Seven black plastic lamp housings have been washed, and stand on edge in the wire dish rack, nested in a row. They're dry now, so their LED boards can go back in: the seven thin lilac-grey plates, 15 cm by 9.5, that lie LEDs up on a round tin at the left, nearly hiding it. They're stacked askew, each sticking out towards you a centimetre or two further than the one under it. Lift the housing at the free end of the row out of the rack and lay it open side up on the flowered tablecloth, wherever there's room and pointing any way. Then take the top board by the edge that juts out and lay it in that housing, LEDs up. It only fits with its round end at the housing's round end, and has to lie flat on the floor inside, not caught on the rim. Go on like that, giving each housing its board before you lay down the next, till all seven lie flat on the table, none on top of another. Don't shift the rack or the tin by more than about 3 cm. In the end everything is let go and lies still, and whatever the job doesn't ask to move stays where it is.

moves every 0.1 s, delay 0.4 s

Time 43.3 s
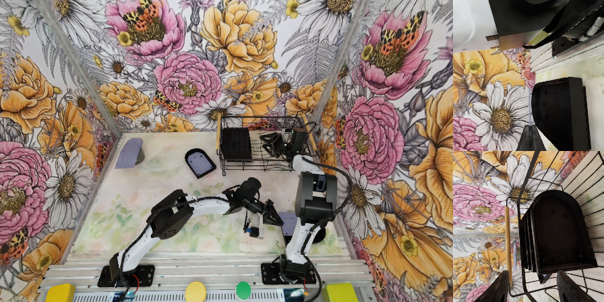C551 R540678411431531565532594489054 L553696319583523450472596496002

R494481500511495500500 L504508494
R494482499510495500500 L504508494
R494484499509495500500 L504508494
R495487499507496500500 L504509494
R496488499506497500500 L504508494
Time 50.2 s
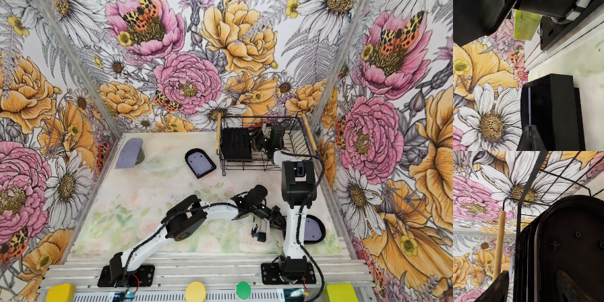C551 R521686429427525564532595500054 L561709318583520448475597498002

hold
hold
hold
R510478500505498499497 L490495501497499502500
R519457501511497499497 L482489502495500503500
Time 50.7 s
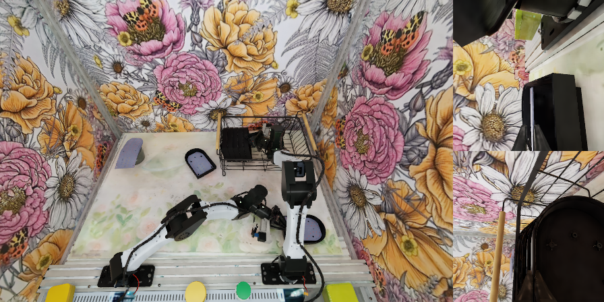C551 R521686429428525565532595500004 L562708318583520449476597499009

R529447501511501497497 L477479501493500504500
R537437503511506496497 L476471500492500504500
R534422496510516492497 L466471505489498507500
R528407490510525488497 L457474508486497511500
R528389484511533486497 L440479515481493515506
R530384479511538485497 L427484520478490518506
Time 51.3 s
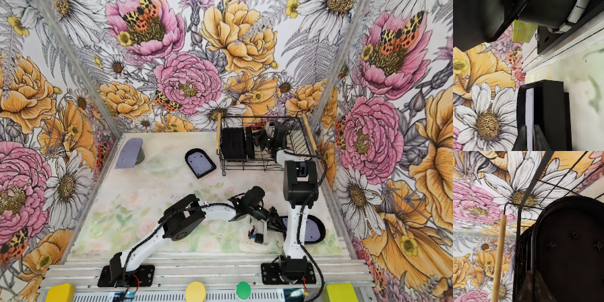C551 R529684430430524567533594501004 L557708317583522449471595493008

R534409470504541486497 L417488523475487519516
R539433465497543487497 L416489524475485519512
R543462455489543486497 L416491522475483516518
R545478447484543485497 L417494520475482515512
R545503436478540482497 L417498520475479513517
